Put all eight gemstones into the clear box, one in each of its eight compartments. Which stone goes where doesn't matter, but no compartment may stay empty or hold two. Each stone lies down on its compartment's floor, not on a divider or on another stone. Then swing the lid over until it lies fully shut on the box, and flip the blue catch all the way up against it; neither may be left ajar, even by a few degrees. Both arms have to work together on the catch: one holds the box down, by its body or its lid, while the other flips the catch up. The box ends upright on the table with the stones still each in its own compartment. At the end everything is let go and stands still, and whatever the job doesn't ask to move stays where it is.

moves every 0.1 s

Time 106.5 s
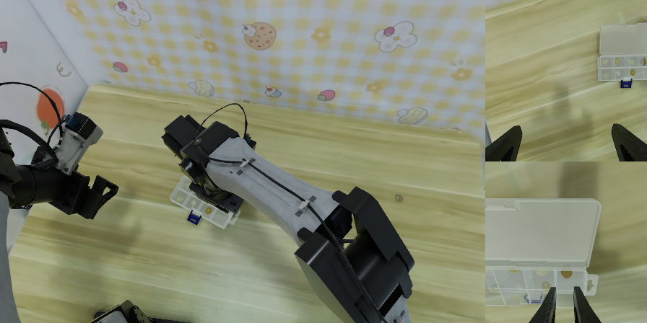C566 R482671303497600503588504453019 L427641304523588541588499453092

R505516495496500497500
R504515495496500497500
R504513496497500498500
R502500498500500500500
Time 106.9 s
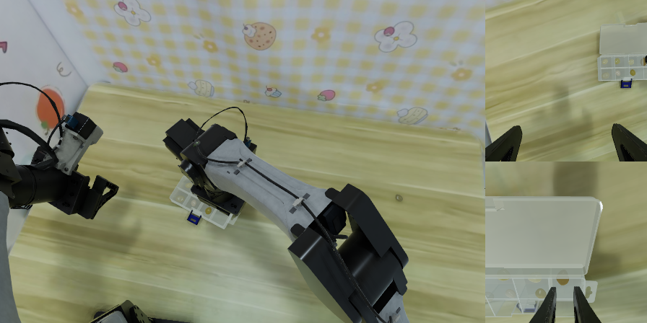C566 R483674302500600500588500453019 L427641304523588541588499453092

R499488500502500503500
R498476503505500505500
R498467505507500507500
R512463506507500508500
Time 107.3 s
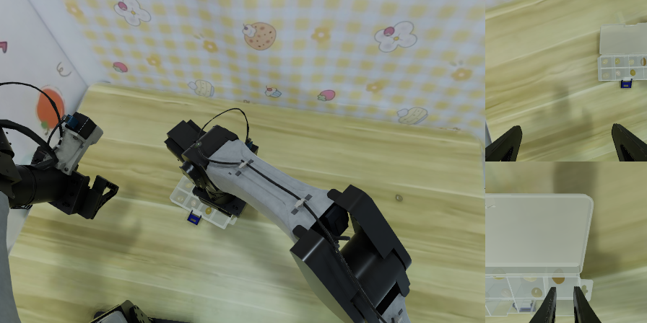C566 R484673301499600501588501453019 L427641304523588541588499453092

R525462507507500507500
R530468507505500505500
R534475508504500504500
R537481506503499503500
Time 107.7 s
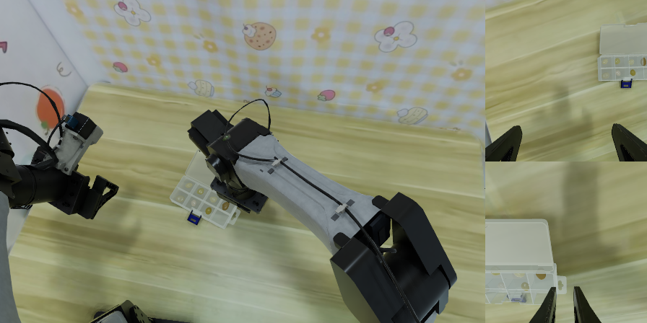C566 R494668302498600502587503451019 L427641304523588541588499453092

R539482505503498503500
R540481506504498504500
R540481506504498504500
R539482505504497503500
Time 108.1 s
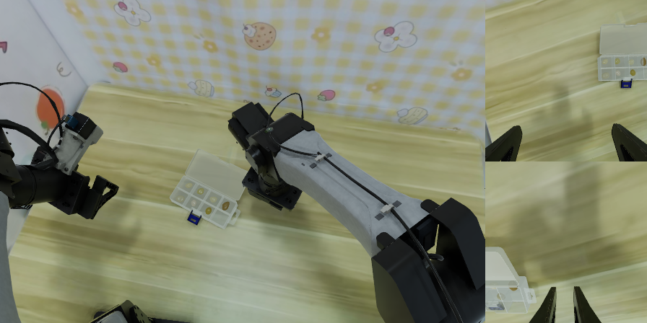C566 R509666303498600501587502451019 L427641304523588541588499453092

R539483505504497503506
R539484505503497503506
R539484505503497503500
R540484504504497502500
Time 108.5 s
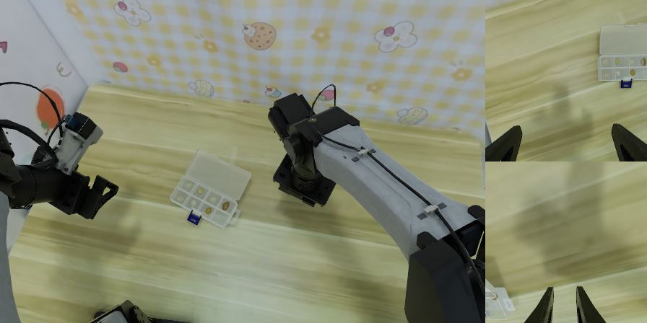C566 R522665304498600500587502450024 L427641304523588541588499453092

R541484502503497502500
R540484502503497502500
R541485502503497501500
R542486500503496501500
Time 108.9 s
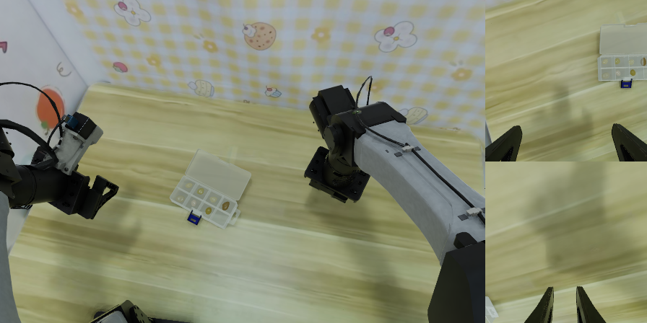C566 R536664305498600500586502450024 L427641304523588541588499453092

R541486500503496501500
R542486500503496501505
R542486500503496500505
R541487500502496500500
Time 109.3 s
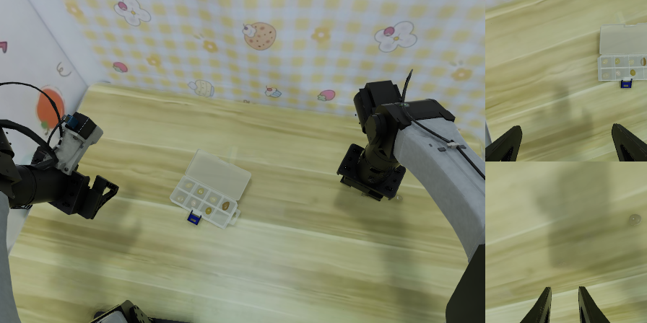C566 R551663306498600498586501450029 L427641304523588541588499453092

R542487500503496500500
R543486502503496500500
R543485503504496499500
R542489505504496499500
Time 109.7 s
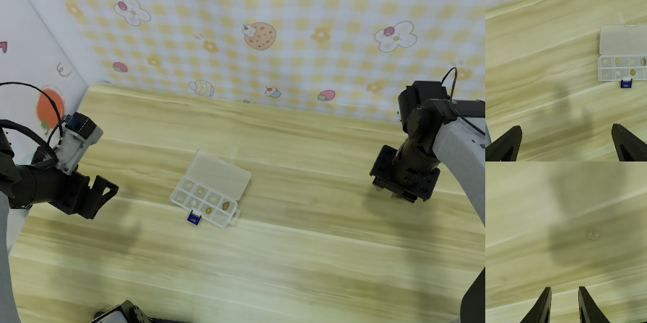C566 R565663304497600496586500450029 L427641304523588541588499453092

R543492508504496498500
R534493508504496498500
R524505508504496498500
R516514508503497498500
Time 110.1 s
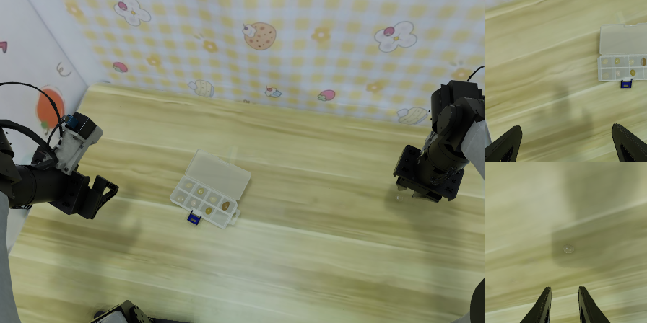C566 R574664306498600499587501451029 L427641304523588541588499453092

R511523505502498499500
R507528498
R504522497
R504517498
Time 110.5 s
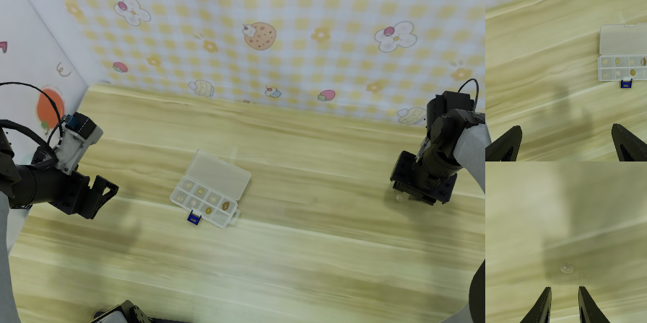C566 R575672306498600498588501452029 L427641304523588541588499453092

R504513500
R504512500
R504511499
R504509499
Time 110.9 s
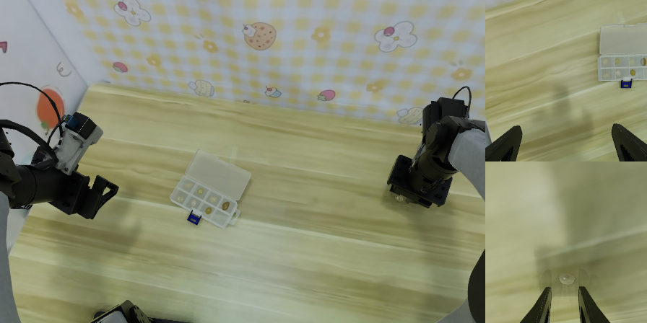C566 R575676306498600498588501453029 L427641304523588541588499453092

R503508500
R502507501
R501508501501499499500
R501506500
